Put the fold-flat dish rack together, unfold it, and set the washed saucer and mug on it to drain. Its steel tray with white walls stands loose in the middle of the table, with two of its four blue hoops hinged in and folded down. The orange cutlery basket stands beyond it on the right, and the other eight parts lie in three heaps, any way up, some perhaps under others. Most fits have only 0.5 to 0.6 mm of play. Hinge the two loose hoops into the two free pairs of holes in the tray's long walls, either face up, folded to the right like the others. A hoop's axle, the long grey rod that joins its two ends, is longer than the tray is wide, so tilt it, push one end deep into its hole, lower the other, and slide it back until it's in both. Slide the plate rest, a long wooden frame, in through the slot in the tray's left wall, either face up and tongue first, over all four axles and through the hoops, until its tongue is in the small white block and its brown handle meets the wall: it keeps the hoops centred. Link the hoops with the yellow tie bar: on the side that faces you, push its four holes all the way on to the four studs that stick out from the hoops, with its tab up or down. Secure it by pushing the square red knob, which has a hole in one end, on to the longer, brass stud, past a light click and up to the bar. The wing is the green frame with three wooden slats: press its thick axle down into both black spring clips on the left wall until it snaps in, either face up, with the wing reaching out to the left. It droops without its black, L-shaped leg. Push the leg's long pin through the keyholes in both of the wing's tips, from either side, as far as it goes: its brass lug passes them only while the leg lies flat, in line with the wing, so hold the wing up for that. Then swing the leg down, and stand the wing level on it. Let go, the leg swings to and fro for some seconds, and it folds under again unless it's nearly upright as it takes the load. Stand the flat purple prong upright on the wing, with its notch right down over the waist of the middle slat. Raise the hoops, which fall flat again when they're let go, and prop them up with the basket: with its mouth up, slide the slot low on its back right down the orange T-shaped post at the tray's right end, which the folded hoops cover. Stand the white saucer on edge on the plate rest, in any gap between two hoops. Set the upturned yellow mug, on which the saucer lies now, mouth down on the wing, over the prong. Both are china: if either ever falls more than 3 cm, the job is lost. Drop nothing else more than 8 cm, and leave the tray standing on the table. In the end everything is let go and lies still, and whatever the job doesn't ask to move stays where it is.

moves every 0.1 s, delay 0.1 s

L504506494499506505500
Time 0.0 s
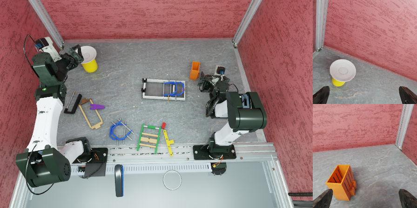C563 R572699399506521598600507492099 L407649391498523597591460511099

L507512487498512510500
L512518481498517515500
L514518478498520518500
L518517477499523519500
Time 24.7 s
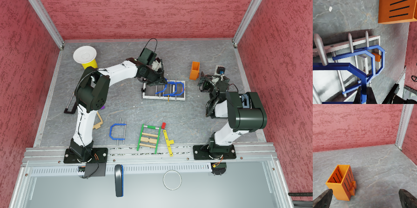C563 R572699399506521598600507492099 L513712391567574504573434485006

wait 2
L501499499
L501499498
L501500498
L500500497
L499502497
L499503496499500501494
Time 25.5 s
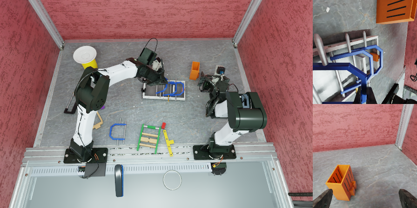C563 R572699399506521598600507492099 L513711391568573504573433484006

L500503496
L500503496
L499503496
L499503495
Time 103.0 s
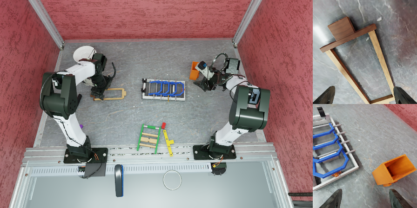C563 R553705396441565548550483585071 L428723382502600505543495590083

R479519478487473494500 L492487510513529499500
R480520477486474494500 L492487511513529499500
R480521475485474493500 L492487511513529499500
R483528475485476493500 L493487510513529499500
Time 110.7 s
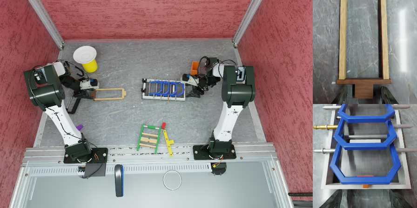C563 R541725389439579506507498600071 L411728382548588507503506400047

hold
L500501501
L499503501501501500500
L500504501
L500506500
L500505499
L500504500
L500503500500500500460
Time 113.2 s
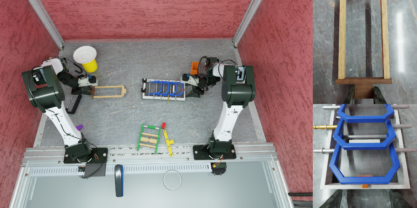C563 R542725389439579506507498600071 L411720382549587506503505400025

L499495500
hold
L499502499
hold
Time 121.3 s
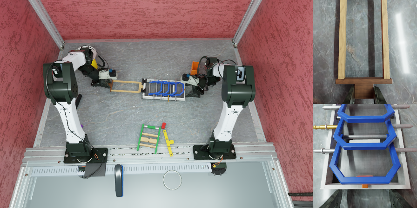C563 R542725389439579506507498600071 L434723394549587500492504400025

L503500500
L503500501
L502500501
L502500501
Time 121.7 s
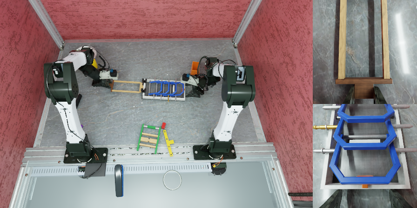C563 R542725389439579506507498600071 L435723394549587500492504400025

L502500500
L502500500
L503499500
L503499500
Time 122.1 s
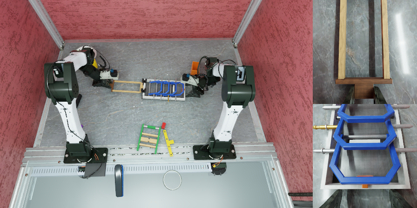C563 R542725389439579506507498600071 L436723394549587500492504400025

L503499500
L503499500
L503499500
L502499500
hold
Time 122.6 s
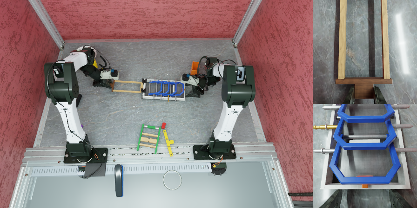C563 R542725389439579506507498600071 L437723394549587500492504400025

hold
hold
hold
L501500500500500500509
L503500501
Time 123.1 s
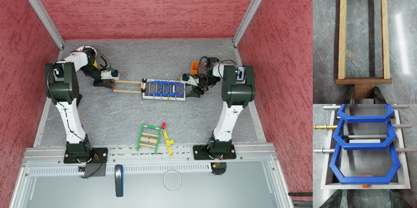C563 R542725389439579506507498600071 L437723394549587500492504400025

L505500501
L507500501
L507500501
L506500501500499500500
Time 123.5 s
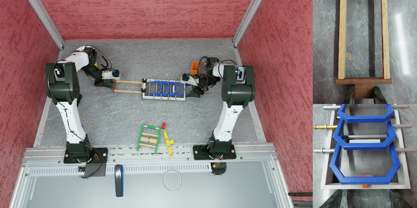C563 R542725389439579506507498600071 L439723394549587500492504400026

L506501501
L507500502500498499500
L511500501
L514500501
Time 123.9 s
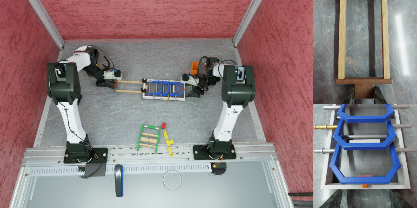C563 R542725389439579506507498600071 L441723394549587500493504400026

L517499500
L519499500
L516498501
L511497502
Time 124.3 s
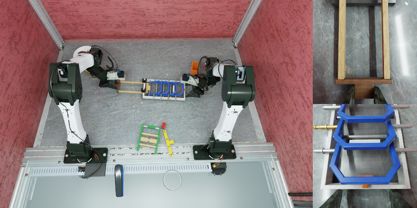C563 R542725389439579506507498600071 L445724393548588499492504400026

L508498502
L508498502
L509498502
L510498502
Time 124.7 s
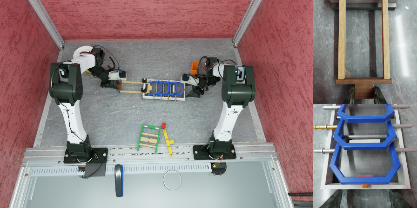C563 R542725389439579506507498600071 L447724393548588500493504400026

L510498502
L509498502
L509497502
L510497502
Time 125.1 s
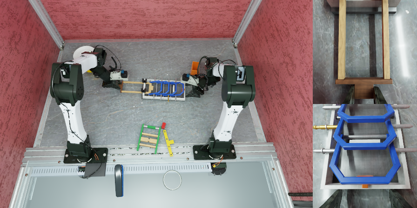C563 R542725389439579506507498600071 L449724393548588500493503400025

L511497501501500498500
L510497501
L508498502
L506498502
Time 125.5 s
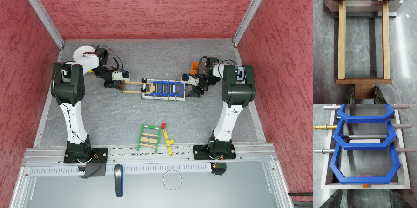C563 R542725389439579506507498600071 L451724393548588500493504400025

L504498502
L502497502
L502498502
L502498502
L502498502
L502498502
L502498502
L502498501
L502498501
L502498501
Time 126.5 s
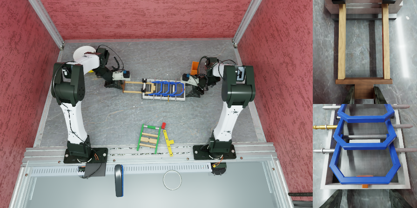C563 R542725389439579506507498600071 L452724393548588500493504400025

L501498500
L501498500
hold
hold
hold
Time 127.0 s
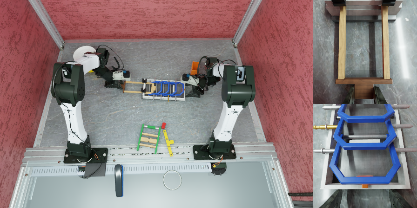C563 R542725389439579506507498600071 L452724393549587500493504400026

hold
hold
L504500501
L509500501499499501500
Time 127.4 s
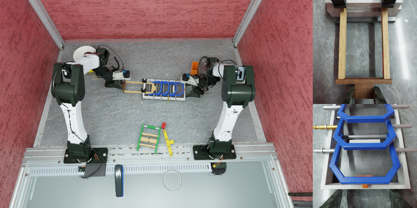C563 R542725389439579506507498600071 L452723393550587500493504400026

L512500501
L514500501
L513501502
L509501502
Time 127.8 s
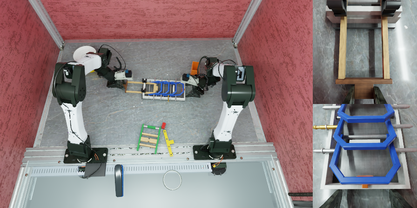C563 R542725389439579506507498600071 L456723393551586499493503400025

L507501503
L507501502
L508501502
L509501502
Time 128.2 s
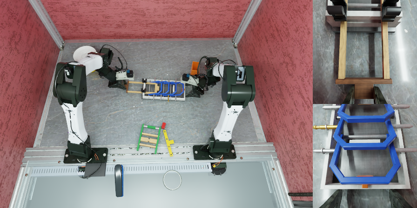C563 R542725389439579506507498600071 L457723392551586499494503400025

L508501502
L506501502
L506501503
L507501502
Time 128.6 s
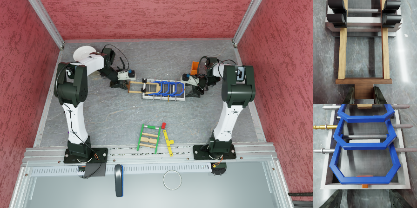C563 R542725389439579506507498600071 L459723392551586499494503400025

L509501502
L509501503
L514501503
L517501503
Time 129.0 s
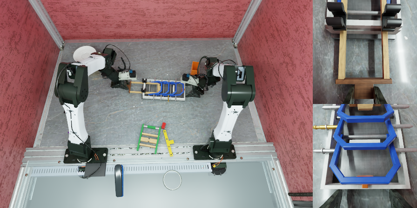C563 R542725389439579506507498600071 L461723392551586499494502400025

L518501502
L519501502
L520501501
L520501502
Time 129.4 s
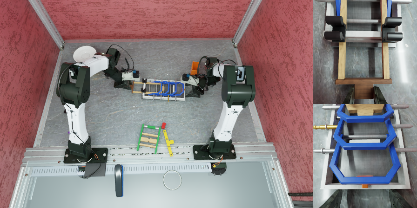C563 R542725389439579506507498600071 L465723392549587499495502400026

L518501502
L513501503
L513501502
L515501502
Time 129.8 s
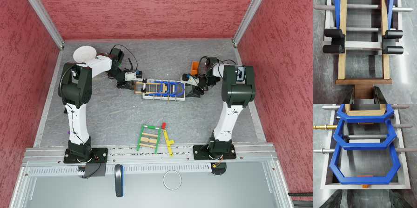C563 R542725389439579506507498600071 L468723392549587500495502400026

L517501502
L518501501501503500500
L517501501501503499500
L517501502501503499500
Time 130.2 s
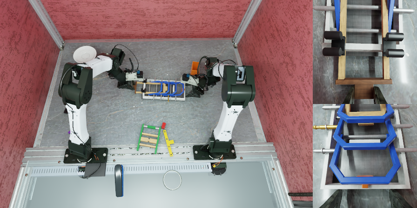C563 R542725389439579506507498600071 L469723392548588500496502400026

L516501502501503498500
L516501502501503498500
L516501502501503498500
L516501502501503498500
L515501502501503498500
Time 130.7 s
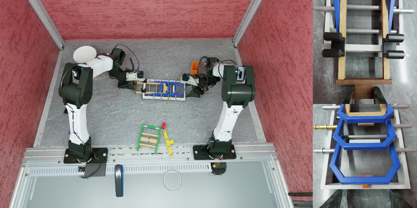C563 R542725389439579506507498600071 L469723392547588500495503400026

L512501501500502498500
L503501502
L496501502
L495501501
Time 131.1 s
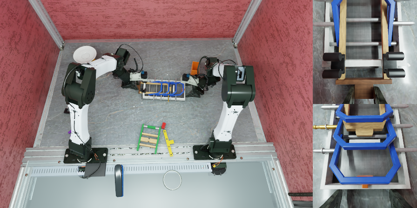C563 R542725389439579506507498600071 L474723392548588499492504400025

L495501501
L496501501
L497501501
L498501500
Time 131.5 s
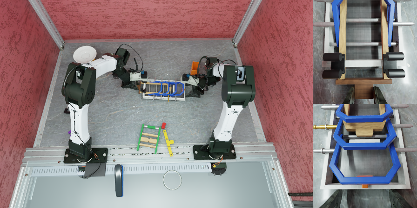C563 R542725389439579506507498600071 L474723392549587499492503400025

L498501500
L498501500
L498501500
L498501500
L498501500
L498501500
L498501500
L498501500
L498501500
L498500500500500500514
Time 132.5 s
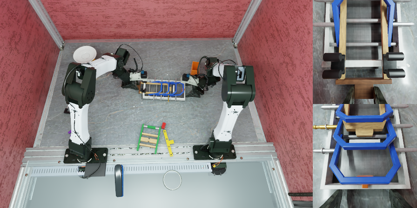C563 R542725389439579506507498600071 L474723392549587499492503400025

L498501500500500500508
L497502500
L495504500501499503500
L495504499501499504500
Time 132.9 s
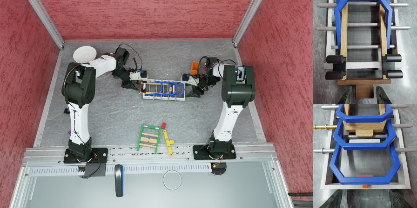C563 R542725389439579506507498600071 L475722392552585498492503400034

L495504499500499503500
L495504499500499503500
L499502501501500496500
L502501503502501488500
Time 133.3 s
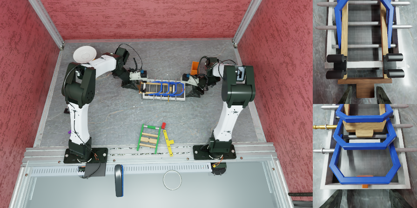C563 R542725389439579506507498600071 L474723392551586499492504400034

L503500502501501483500
L506496502501502479500
L508495501501502479500
L510495500501502479500
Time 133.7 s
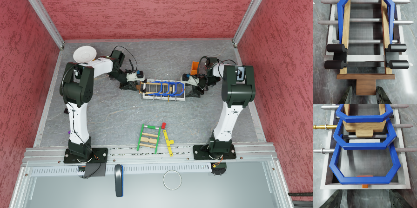C563 R542725389439579506507498600071 L473724393562578500494505400034

L509499499500501481500
L508502498499501484500
L510501497499501488500
L513501496498502492500
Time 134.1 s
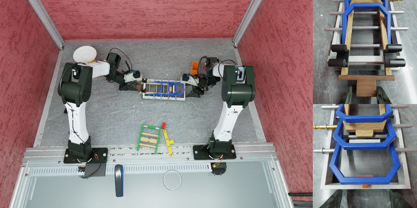C563 R542725389439579506507498600071 L474724393572569502495507400034

L514501495498502494500
L514501495497502495500
L513502496497501496500
L514502496498501496500
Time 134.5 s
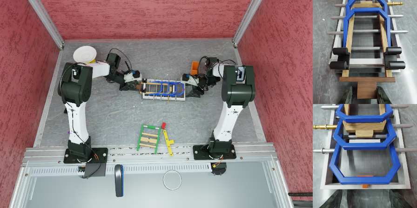C563 R542725389439579506507498600071 L475724393574568501495508400034

L514502496498501497500
L514502496498501497500
L514501496497501497500
L513501496497501497500
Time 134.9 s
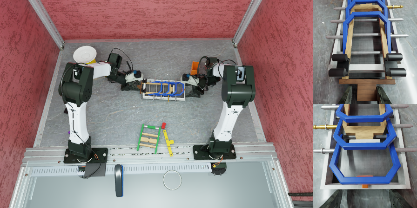C563 R542725389439579506507498600070 L477723393574567501495508400034

L513502496497501497500
L513502496498501497500
L512502496498501497500
L510502496498501498500
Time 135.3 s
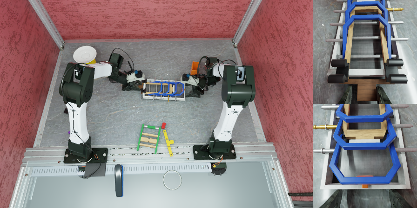C563 R542725389439579506507498600070 L478723392574567501495508400034

L508502496497501498500
L508502496497501498500
L508502496497501498500
L508503496498501498500
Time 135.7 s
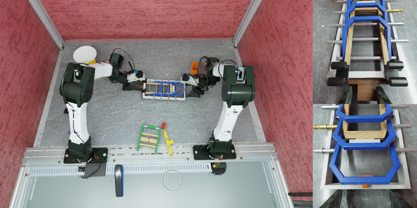C563 R542725389439579506507498600070 L479723392574567501495508400034

L507502497498501498500
L506502497498501498500
L506501497
L505500498
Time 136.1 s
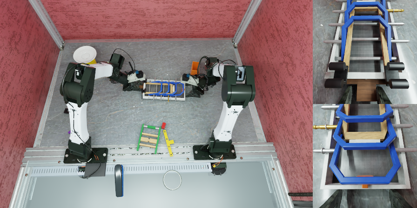C563 R542725389439579506507498600070 L479724392574567501496506400034

L505498498
L505497498
L505497498
L505496498
L505497499
L504497499
L504497499
R505487499 L495496498499501500500
R510475498 L485495497498500501500
R511458497 L479481500499499501500
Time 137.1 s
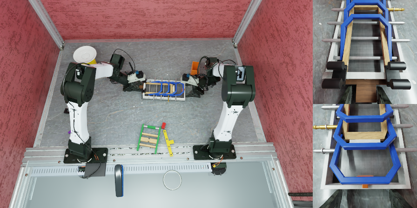C563 R542724388439579505507499600070 L479725392574567500495505400034

R509444498 L475467504500498500500
R497456487500501497500 L466465504500494503500
R484474473498501494500 L457466502499490506500
R477492463495502493500 L452471499498487509500
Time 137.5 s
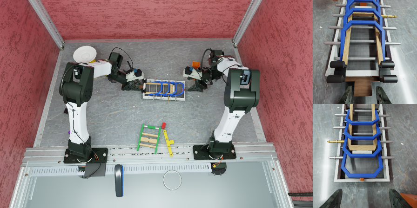C563 R541709388438578509507494600070 L476718392576565499496502400034

R474502462494503491500 L451483494495485511500
R478506470496506489500 L450495490492484513500
R481506475499507488500 L449502489491482515500
R481506478500508488481 L447502491492482516500
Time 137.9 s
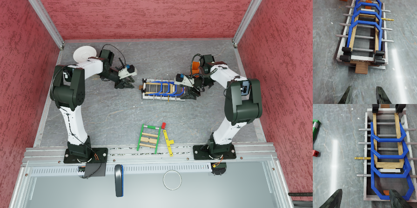C563 R529709373441581502504501600070 L467714389574567503507496400034

R480506479501509488481 L447500491493481516500
R481506481501509488490 L447498493493481516500
R481506481502510488482 L446499491492481516500
R481505483502510488482 L446500490492481516500
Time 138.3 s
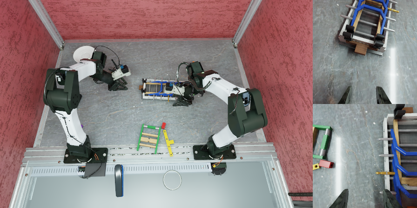C563 R520709362446584501505502600048 L459714387569572507520490402034

R481506483503511488491 L446502488491482516500
R480505485503511488500 L447502487491482516500
R480505485504512488500 L447501486491482516500
R479504486504512489500 L447501485491482517500
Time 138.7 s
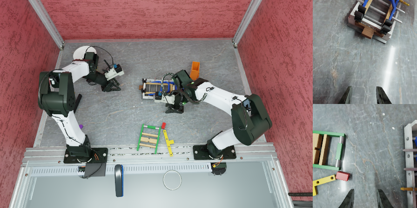C563 R511710351454589499506504600035 L449714386563577510534484407034

R479503486505512490500 L447501484491482517500
R478502487505512490500 L446501483491482517500
R477501489506512491500 L446501482490482516500
R475505491506512492500 L444501480489481517495
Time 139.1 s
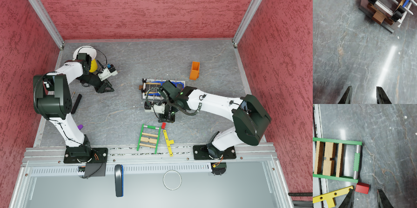C563 R502712337463593499508504600035 L438714383554583513550480416034

R473510493506512492500 L443501479489481517495
R476511498506512493500 L448501479490483516500
R484505508507511496500 L445500477488482517500
R490498516508510500500 L441500475487480518500
